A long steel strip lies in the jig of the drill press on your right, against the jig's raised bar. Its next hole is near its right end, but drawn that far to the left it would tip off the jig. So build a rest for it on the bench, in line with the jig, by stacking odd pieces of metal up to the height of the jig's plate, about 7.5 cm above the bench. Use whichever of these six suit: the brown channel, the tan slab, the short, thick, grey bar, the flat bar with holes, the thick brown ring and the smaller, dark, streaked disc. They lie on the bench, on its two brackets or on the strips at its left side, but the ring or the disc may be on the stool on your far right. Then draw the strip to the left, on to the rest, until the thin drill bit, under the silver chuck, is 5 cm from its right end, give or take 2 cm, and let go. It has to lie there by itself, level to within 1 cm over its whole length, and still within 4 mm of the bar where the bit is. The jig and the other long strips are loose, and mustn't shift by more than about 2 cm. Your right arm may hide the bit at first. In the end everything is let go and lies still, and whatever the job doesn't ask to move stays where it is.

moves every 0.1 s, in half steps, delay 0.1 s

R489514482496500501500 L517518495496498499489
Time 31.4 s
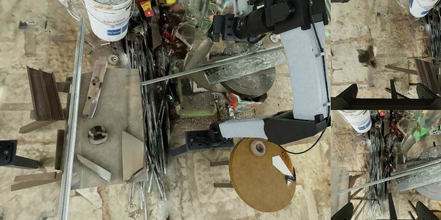C566 R575613355496588547599497513092 L381614335496589544600500509092

R476526464494500499500 L533534490491496497489
R466538445492502499500 L548548486489492496484
R467536435494508501500 L554546483491488497489
R471534434494512501500 L555544479493486497495
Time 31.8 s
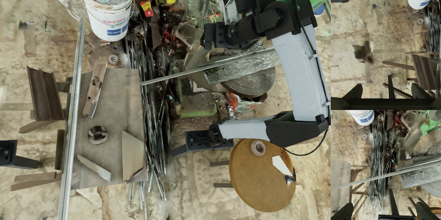C566 R570618349495591542598497517092 L388621334499593537600498508074

R484522454498514500500 L536528484496486499500
R484524456498514500500 L534530484496484499489
R480530451496514501500 L540538485496484499489
R472536440494512501500 L552548481491484497494
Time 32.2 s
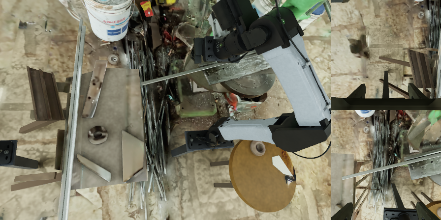C566 R564624339496593537599498517092 L396629331499595531599498511064

R483524456498514500500 L536532486496484499500
R483526458498514500500 L536532486496482499489
R480528453498514500500 L542538487496482499489
R472536442496512501500 L552548483491484497495
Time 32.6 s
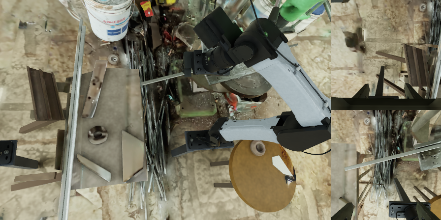C566 R559630330497595532599498517092 L404637328499597524599498514053

R483526458498514500500 L536534488495484497500
R481526461498516500500 L537538490493484497489
R476532455498514500500 L543546489492484499489
R468542444494512499500 L552558485488484498494
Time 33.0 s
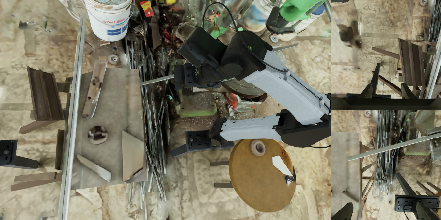C566 R554635321497596528599498516092 L412644326500598520598497518042

R475532462496512499500 L537544490490484500500
R471532462496514501500 L539544489490484500493
R464536453494512503500 L547548490490484500493
R459544440492510501500 L554558485486484498500
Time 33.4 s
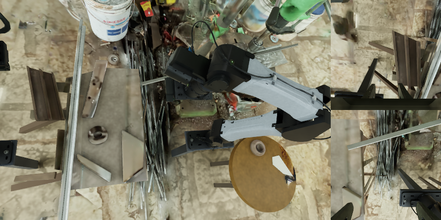C566 R549641313500597525599497514092 L420652324499599513597498522035

R470536454492510501500 L538546487490486500500
R470536454492512501500 L540544487489486498500
R465538449492510501500 L550548485489486496500
R459544436490510500500 L559558480485486496500
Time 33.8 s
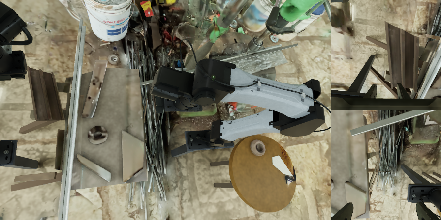C566 R543647305500598521599497513092 L427660322498600507596500526033

R472536452492510499500 L543546481486486498500
R474536452490510502500 L534534484489488498500
R469538446490510502500 L531528489491488497500
R463544435488508500500 L533530488491490497500
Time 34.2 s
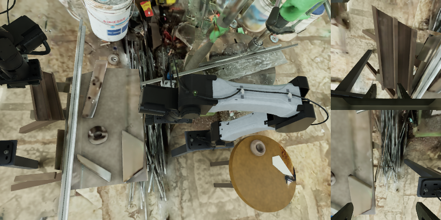C566 R537653296500599516599498512092 L434667320499600501595501530033

R473536450491508497500 L525526490491492497500
R473536450491508497500 L515514491496494499500
R468538444490508500500 L507506495
R461544436488508500500 L505504495
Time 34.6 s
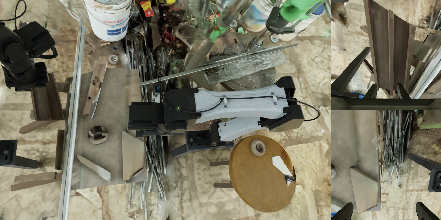C566 R532659287501599512599497511092 L437670319499600498594502533033

R471532450492508499500 L503504495
R469530450492508499500 L504504497
R465526449490506504500 L504504497
R461524448490506504500 L504502497
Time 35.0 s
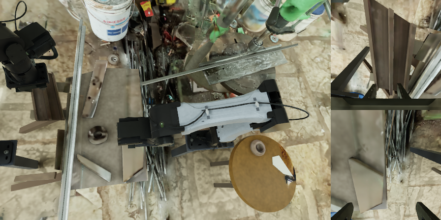C566 R528666279504600507599496510092 L437671319499600498594501534033

R464516453490506504500
R465510461493506505500
R468506467495504505500
R471504470495504505500
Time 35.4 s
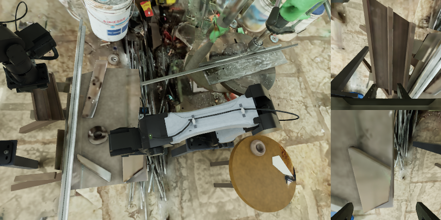C566 R524671273505600503599495509092 L437671319499600498594501534033

R471502474495504505500
R474502476495504505500
R474500478497502507500
R476500478497502507500
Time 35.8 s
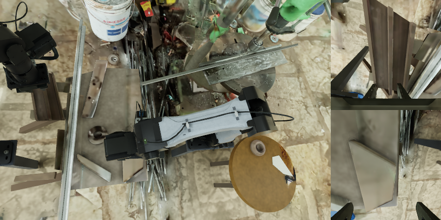C566 R522672270505600501600495508092 L437671319499600498594501534033

R476500478497502505500
R479498481497504505500
R480496487497502507500
R482494489499502506500
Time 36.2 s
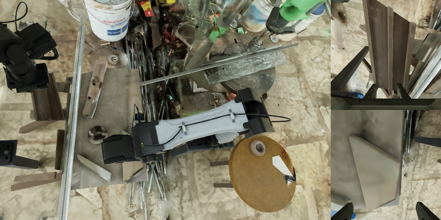C566 R521673269505600500600495508092 L437671319499600498594501534033

R484494490
R487494492
R485492492
R487494494
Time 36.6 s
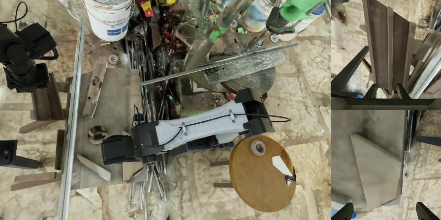C566 R521673268504600500600496508092 L437671319499600498594501534033

R491496495
hold
hold
hold
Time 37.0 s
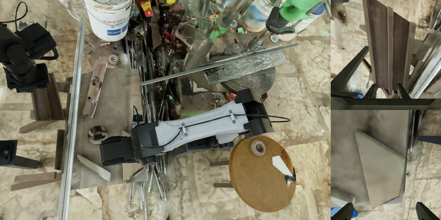C566 R519673267503600500600497507092 L437671319499600498594501534033

hold
L502518510
L505536517
L503548516498498500500
L498544511
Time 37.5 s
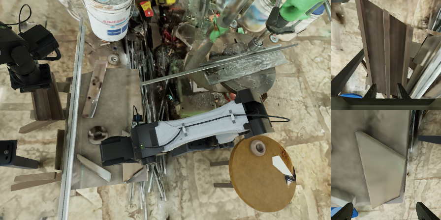C566 R519673267503600500600497507092 L439675321500600498594501534033

L497536507
L497528507
L497516505
L497514505
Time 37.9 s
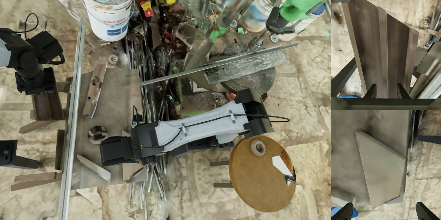C566 R519673267503600500600497507092 L439681321499600497594502534033

L497514507
L497516505
L494518503
L494516503
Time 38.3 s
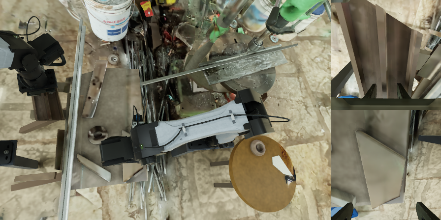C566 R519673267503600500600497507092 L439683321499600498594501534033

L494514503
L495508505
L497502505
L497500505
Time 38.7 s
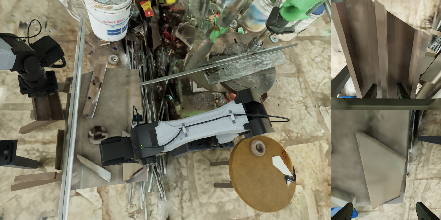C566 R519673267503600500600497507092 L439686321499600497594502534033

L497500505
L497500505
L497500505
L496500503
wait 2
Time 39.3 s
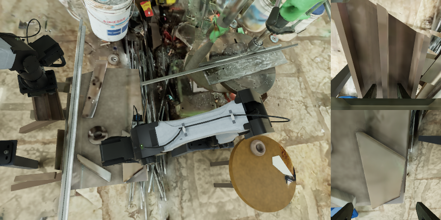C566 R519673267503600500600497507092 L439686322499600497594501535033

hold
hold
L500500500500500500468
L500500500500500500468
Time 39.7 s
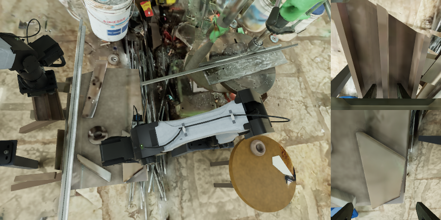C566 R519673267503600500600497507092 L438686322499600497594502534022

L500500500500500500490
L502498502502500500492
L502500502500500498492
L502500502500500498492
L505478503
L505458507
L513430514
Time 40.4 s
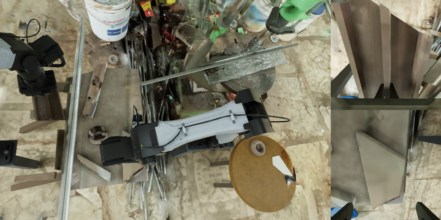C566 R519673267503600500600497507092 L438686321498600496594503534009

L522406525505500495492
L556404543514504489492
L580412554520508486492
L596432543518512487492
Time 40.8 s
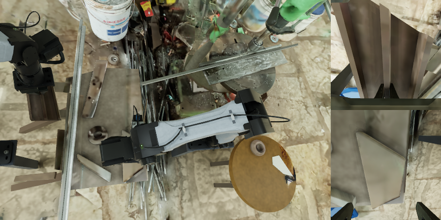C566 R519673267503600500600497507092 L438678320495599491594507533009

L604452529513516492492
L605460523511516492492
L608458525511514492492
L610454526512514490492
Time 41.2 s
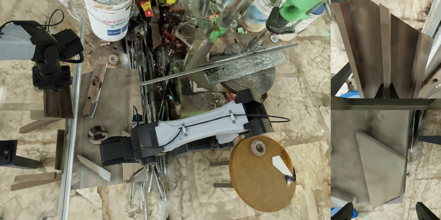C566 R519673267503600500600497507092 L451677323495600492597507523009

L612452526512512488492
R501512504 L611452524512514488492
R501526508 L611452522512514488492
R508538513 L613450520512514488492
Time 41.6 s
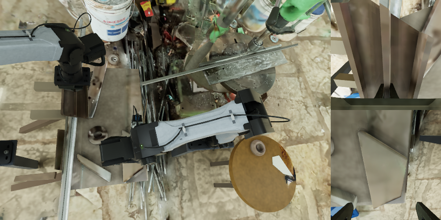C566 R518673267501600500600499507092 L466677325494600493599507513009

R523548516501500492500 L615450519512516488492
R529552517502500489500 L615448519512516486492
R527550518501500492500 L615446519512516486492
R525546516501500492500 L612446518510518486492
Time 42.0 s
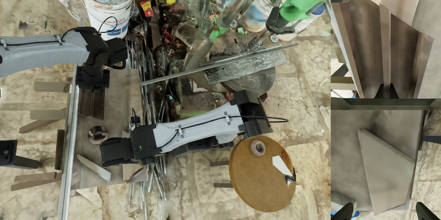C566 R518678267499600499600501508092 L481677326493600493600507505009

R525540516501500492500 L606444515512518486492
R523534514501502492500 L595444512511516484492
R521526515501502492500 L570444508511512484492
R520530513501502492500 L554454505511510484492
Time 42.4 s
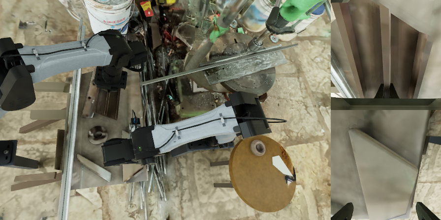C566 R518682267499600499600501509092 L494678328492599493600507497009

R520534513501502492500 L543462505510508486492
R523534514501502492500 L539464504510506486492
R520526513501502492500 L535466502510506486492
R516518513501502492500 L531462501510504486492
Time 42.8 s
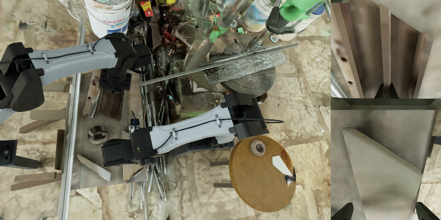C566 R518685267499600499600501509092 L496680328492599493600507495009

R514516512501504492500 L526462500510504486492
R512514510501504494500 L520466497508504488492
R508510511501504494500 L515472493507504491492
R506506509 L513468494509504490492
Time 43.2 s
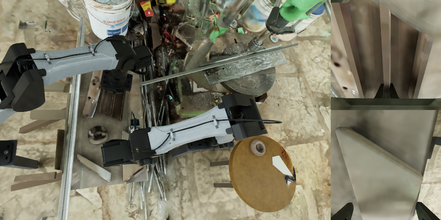C566 R519686267501600500600499509092 L497683328494600494600506494009

R504506510 L515458493508504488492
R502502510 L517450495508504488492
R504500510 L515446493506502489492
R504500510 L517444493506502489492
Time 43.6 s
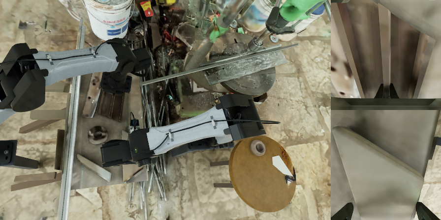C566 R519687267502600500600498509092 L497685328494600494600506494009

R504500510 L517444493506502489492
R503500508 L517444495508502488492
R503500506 L517446495508502488492
L516446497506502489492
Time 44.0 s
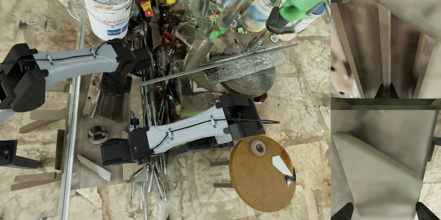C566 R519687268502600500600498508092 L498685328494600495600506493009

L512450502506500489492
L508458509507500491492
L504474510505498495492
L501490508
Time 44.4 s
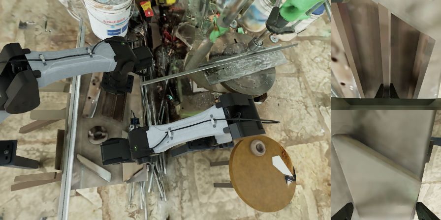C566 R519687268502600500600498508092 L500679327498600497600502492009

L499502506
L501502508
L503502508
L505502507
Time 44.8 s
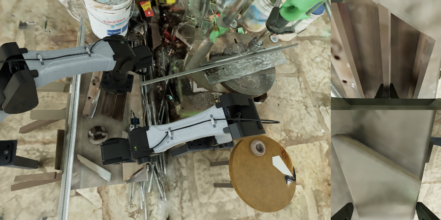C566 R519687268502600500600498508092 L499678327498600497600502492009

L503504506
L501506504
L498510500
L500510500
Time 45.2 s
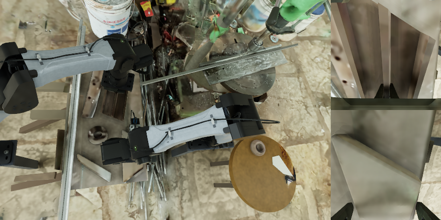C566 R519687268502600500600498508092 L500677327499600498600501492009

R500500498500500500460 L497518496
R500500498500500500460 L495526495
R500500500500500500460 L488534492
R500500500500500500460 L480542489
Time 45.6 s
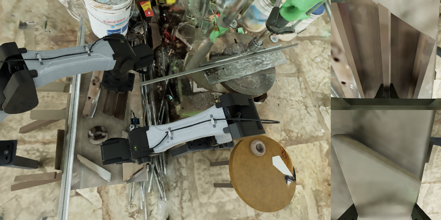C566 R519687268502600500600498508076 L501678328500600499600500492009

R500500500500500500460 L473540484495500507492
L475534486
L480524487
L484518487
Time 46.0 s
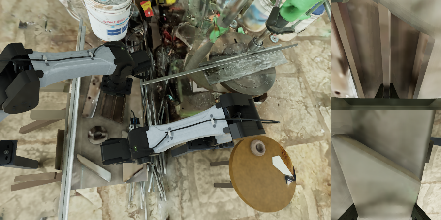C566 R519687268502600500600498508076 L499685327498600498600502492009

L480526487
L477534486
L471544483
L468552479495500507492
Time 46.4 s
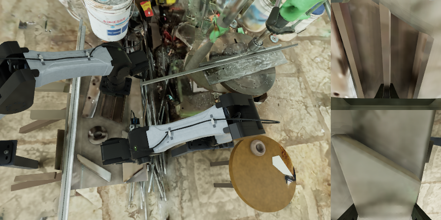C566 R519687268502600500600498508076 L499685327501600499600499492009

L462556476495500509492
L457564475494500511492
L457564475490500514492
L457564475489500516492
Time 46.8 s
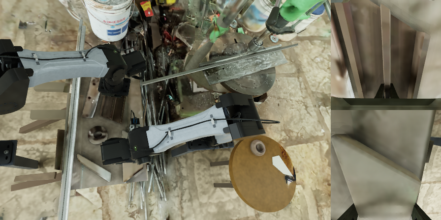C566 R519687268502600500600498508076 L499685327506600502600494492009

L459564474489500518524
L459564472489500518524
L461562474489500518517
L462560476489500518500
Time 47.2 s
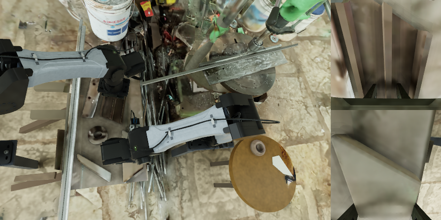C566 R519687268502600500600498508076 L499685326506600502600494492032

L463558476489500518500
L464558478489500518500
L464558478489500516500
L464558478489500516500
L475538482489500518500
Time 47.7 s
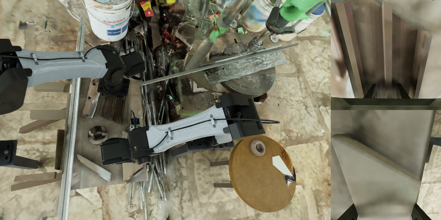C566 R519687268502600500600498508076 L498685326506600502600494492032

L486518488489500518500
L502490500492500513500
L523464514497500505500
L518480511
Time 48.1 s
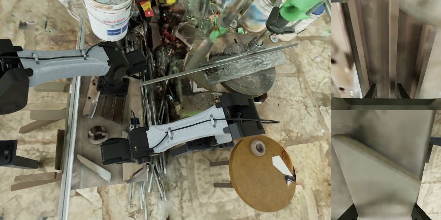C566 R519687268502600500600498508076 L497681326501600499600499493032

L505486505497502505500
L487488494493506509500
R498480498 L462490488495516509500
R498460498 L443494485497526505500
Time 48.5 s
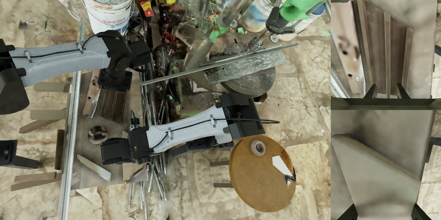C566 R519687268503600500600497508076 L498673326501600499600499492032

R493456497 L438496484497526507500
R477442496498500511490 L431484489498528502500
R471428495496500515490 L425488488500532500500
R473416496496500513490 L408492481499538504500
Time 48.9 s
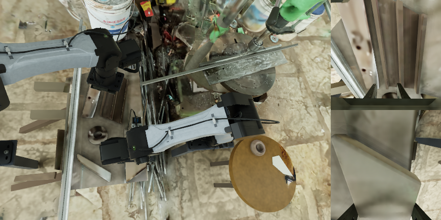C566 R521683269509600501599491508076 L489670323500600499598500481032

R473428496496500515490 L433498485497530505500
R467428510495502519490 L435498487497532505500
R467426522495502517490 L426502482497536505500
R467416534497504517490 L409498479497540505500
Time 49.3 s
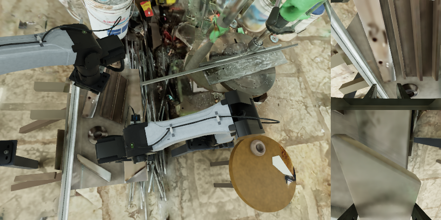C566 R520678270510599501599490506076 L478667321499600499595500468032

R467426522497500519490 L435496487498530502500
R463442535497502519490 L437496486498532502500
R465454555497504517490 L428502482497536505500
R460458576499508516490 L411502476497540505500
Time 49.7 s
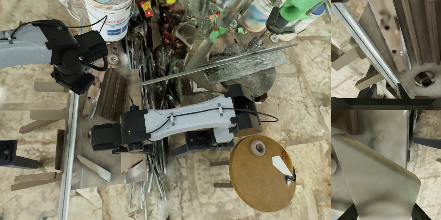C566 R516673276509600500600491502076 L467664318500600499589500454032

R467462554498502514490 L437502484496530503500
R468470550500500512490 L437500484496532503500
R467478558500502510490 L428504480495536505500
R462484573501504508490 L413502474495540505500
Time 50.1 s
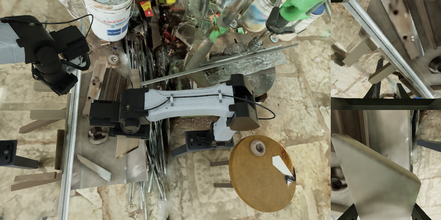C566 R512670287506600499600494497076 L457661316500600500582500443032

R469482560501504508490 L436502478497532505500
R469482558501502508490 L436502478495534505500
R466480563502502510490 L427506474493536507500
R458482576502504510490 L412502472493538505500
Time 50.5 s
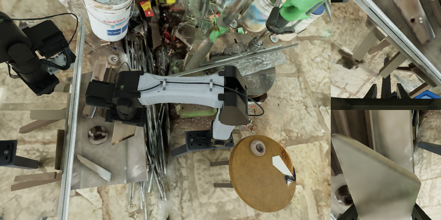C566 R509671297506600498599494491076 L446658314501600501573500432032

R468480560502504510490 L436504478495532505500
R469480560501502508490 L452508482494530503500
R468478562503502508490 L458514481491528506500
R460480565504502510490 L456514479491524506500
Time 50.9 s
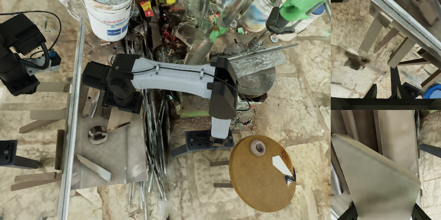C566 R505672308506600497599493486076 L437656312501600502564501423032

R467480558504504510490 L464512482492520503500
R476484549504502510490 L477514484492516503500
R478486538504500510490 L486518486490510504500
R478488536503500508490 L489520486491508506500
